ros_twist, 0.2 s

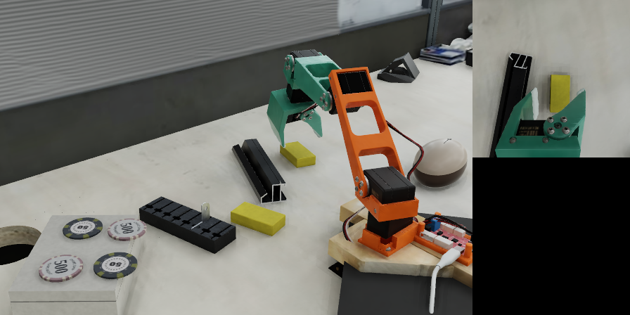R 129 -244 49, 18 -39 -90, -80 -59 9, 44. Camera 20 499 352, 22 -88 -42, -97 -24 -1

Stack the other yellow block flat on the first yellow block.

twist: {linear: {x: -0.001, y: -0.021, z: -0.023}, angular: {x: -0.14, y: -0.05, z: 0.00}}
gripper: {position: 0.044}
